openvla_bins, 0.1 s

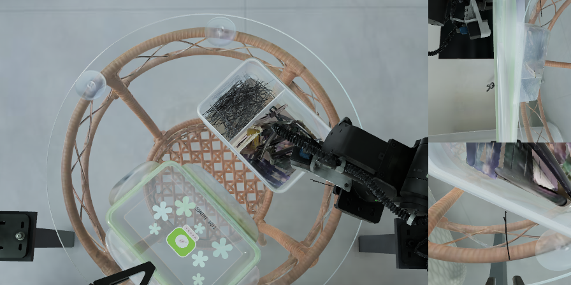R 198 65 787, -18 13 98, 36 -91 19, 13. L -92 177 695, 72 -63 29, -6 35 93, 11. Camera 854, -1 -20 -98

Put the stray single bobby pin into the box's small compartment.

129 129 129 128 128 127 35 128 128 128 128 128 128 0
